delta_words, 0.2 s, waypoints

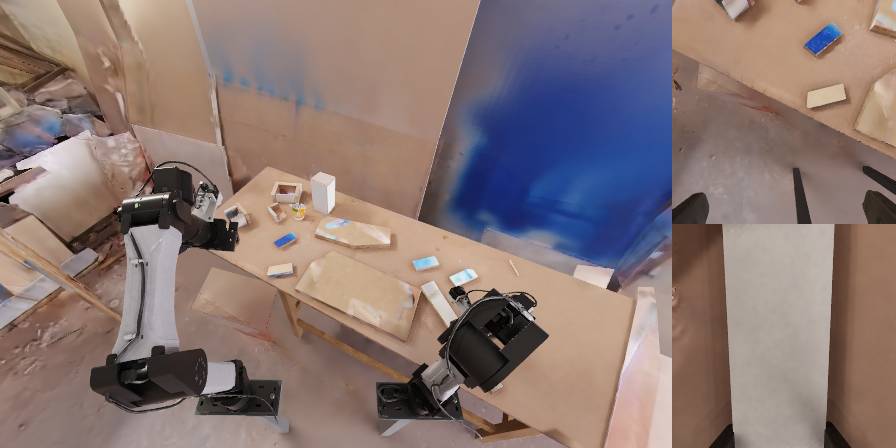R 353 819 306, -17 93 32, 94 5 35, 46. L -300 523 417, 1 88 47, 100 2 -5, 92. Camera 835, -1 75 66, 100 1 0

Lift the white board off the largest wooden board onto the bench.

R right 8 up 2 away 4 tipaway 1 tipright 2 close 5
